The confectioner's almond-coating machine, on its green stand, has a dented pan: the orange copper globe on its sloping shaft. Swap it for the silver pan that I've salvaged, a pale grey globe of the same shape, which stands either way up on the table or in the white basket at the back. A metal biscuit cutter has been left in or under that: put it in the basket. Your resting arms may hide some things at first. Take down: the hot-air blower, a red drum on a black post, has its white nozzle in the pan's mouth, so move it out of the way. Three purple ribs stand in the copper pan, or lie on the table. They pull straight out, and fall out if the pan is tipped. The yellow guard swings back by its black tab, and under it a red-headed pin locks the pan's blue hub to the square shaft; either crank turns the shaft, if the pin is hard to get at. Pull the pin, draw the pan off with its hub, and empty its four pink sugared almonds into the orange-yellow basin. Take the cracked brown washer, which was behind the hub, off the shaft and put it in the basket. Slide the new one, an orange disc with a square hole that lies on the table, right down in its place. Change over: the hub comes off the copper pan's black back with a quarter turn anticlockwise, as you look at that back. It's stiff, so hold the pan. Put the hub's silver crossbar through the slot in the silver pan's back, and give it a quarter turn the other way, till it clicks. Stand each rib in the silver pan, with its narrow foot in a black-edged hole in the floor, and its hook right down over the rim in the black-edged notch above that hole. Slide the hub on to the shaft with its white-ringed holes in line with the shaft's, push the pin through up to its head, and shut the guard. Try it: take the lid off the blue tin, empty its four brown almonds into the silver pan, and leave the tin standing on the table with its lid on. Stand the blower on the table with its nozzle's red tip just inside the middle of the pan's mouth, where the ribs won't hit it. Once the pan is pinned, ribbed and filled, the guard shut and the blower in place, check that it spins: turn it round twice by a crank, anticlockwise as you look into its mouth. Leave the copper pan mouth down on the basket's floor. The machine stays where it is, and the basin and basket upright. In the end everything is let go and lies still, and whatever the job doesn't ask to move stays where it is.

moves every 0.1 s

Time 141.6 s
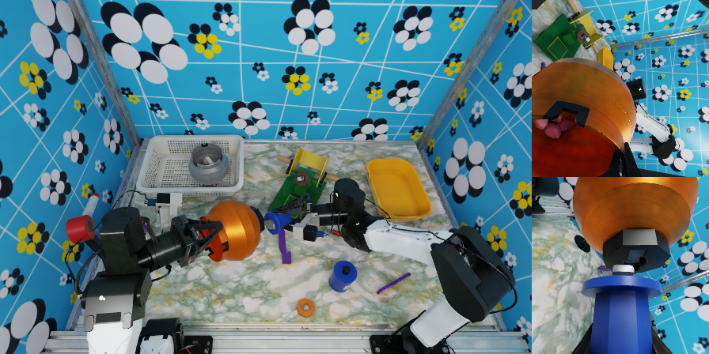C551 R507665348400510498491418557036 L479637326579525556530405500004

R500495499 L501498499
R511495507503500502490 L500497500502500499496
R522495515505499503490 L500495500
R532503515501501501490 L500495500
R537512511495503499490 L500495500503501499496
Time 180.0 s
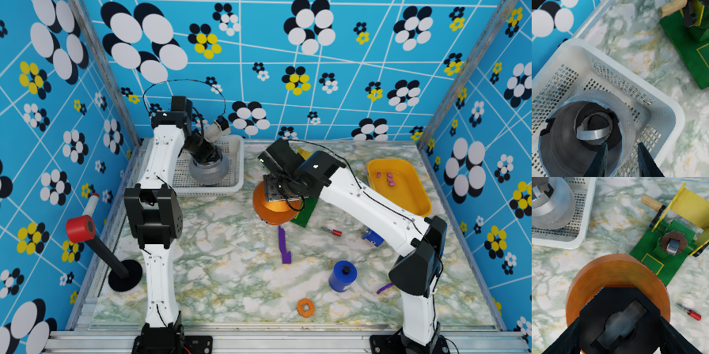C551 R511665372485584553598506518066 L464677413541584536560505420029

R472510499499490497490 L494507490494500502500
R472514499499490497490 L494508489493499501500
R473517501499491497490 L494508488492499501500
R468518505500490498490 L495508488492499501500
R476514504500492499490 L495508488492499501500
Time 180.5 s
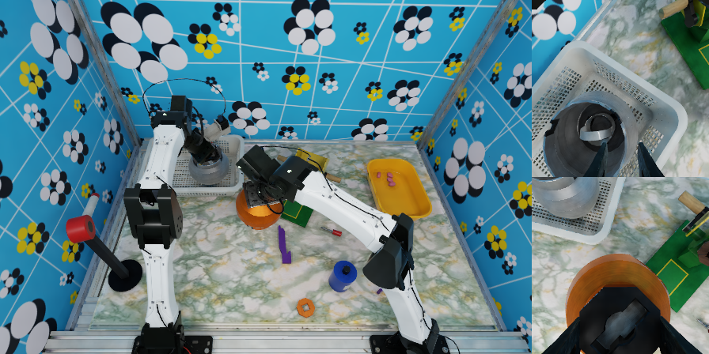C551 R499673373483585549596503529066 L463677413541583537559507420029

R483521501499494498490 L495509487492499501500
R489526500498495497490 L495509487492499501500
R492520501499497498490 L495510487492499501500
R495524501500497499490 L495510487492499501500
R498525499 L495510487492499501500
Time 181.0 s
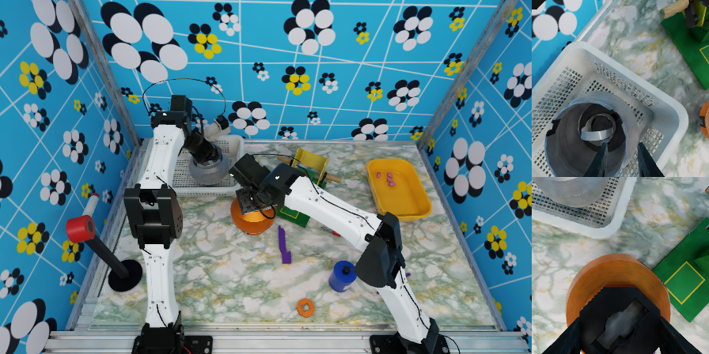C551 R495683373483587547594500533066 L463676414541583537559507420029

R499522499 L495510487491499501500
R498508500 L495510486491499500500
R496496502503499504490 L495509487492499500500
R498496501501499503490 L496509488492499500500
R502505497498499500521 L497509488492499500500
